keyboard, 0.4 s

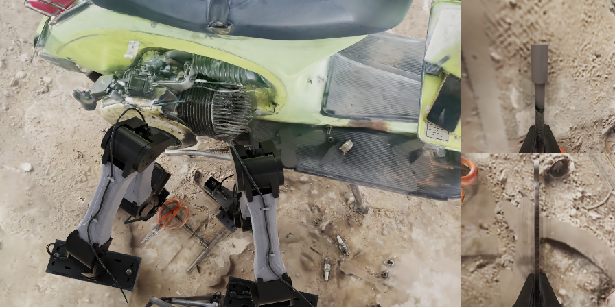R -15 1533 412, -38 87 31, 65 1 76, 7. L -210 1539 443, 7 94 32, 65 -29 70, 9. Camera 1559, 0 94 35, 100 0 0

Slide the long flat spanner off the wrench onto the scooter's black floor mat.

R> d46 r24 s19 k1 e9 j3 x7 L> f1 z21
